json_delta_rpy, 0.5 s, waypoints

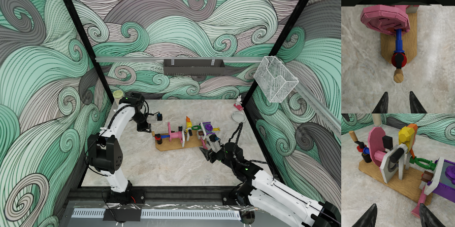R 235 -121 151, 70 57 -43, 63 -78 0, 59. L 326 197 178, 6 -34 -94, -99 -15 -1, 32. Camera -132 66 861, 65 1 -76, 1 -100 0

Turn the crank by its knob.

{"done": true}
